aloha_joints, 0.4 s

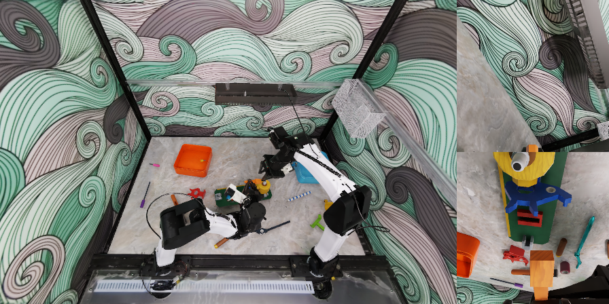R joints 25 103 102 -78 -22 102, 306 -93 211, 2 42 -91, -96 -24 -13, 32. L joints -70 110 52 55 -71 -68, 288 -38 188, 100 1 0, 1 -43 90, 5. Camera -135 54 887, 65 0 -76, 1 -100 1
[-1.218, 1.925, 0.910, 0.953, -1.246, -1.183, 0.06, 0.435, 1.795, 1.776, -1.361, -0.390, 1.774, 0.34]

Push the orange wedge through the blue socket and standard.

[-1.218, 1.925, 0.910, 0.953, -1.245, -1.183, 0.00, 0.423, 1.794, 1.798, -1.402, -0.399, 1.758, 0.35]
